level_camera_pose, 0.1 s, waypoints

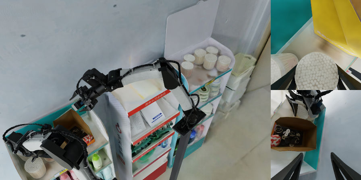R -290 884 728, -79 59 -15, -58 -66 47, 69. L -425 1027 570, 7 86 51, 98 3 -19, 76. Camera 1097, 0 73 68, 100 0 0
R428721432421559485442434547069 L394757393507586551598503481076

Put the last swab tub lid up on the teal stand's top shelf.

R428721432421559486442434547070 L394757393507586551598503481089
